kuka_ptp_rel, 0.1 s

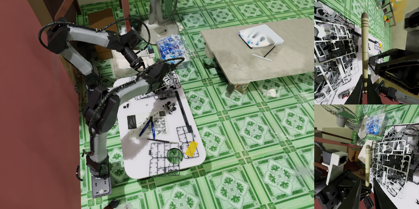R joints 39 110 83 -17 -36 40, 331 151 425, 8 83 -56, 30 -55 -78, 27. L joints 6 70 41 -25 45 -25, 296 160 405, 49 -66 -57, 3 -64 77, 9. Camera 199 -537 1223, 12 52 -85, 98 -22 0

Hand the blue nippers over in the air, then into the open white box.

R: PTP_REL {A1 -0.58, A2 -1.03, A3 -0.54, A4 -0.70, A5 -0.41, A6 -0.54}
R: GRIP(26.5)
L: PTP_REL {A1 3.11, A2 1.24, A3 2.29, A4 -5.21, A5 0.32, A6 5.31}
L: GRIP(4.0)
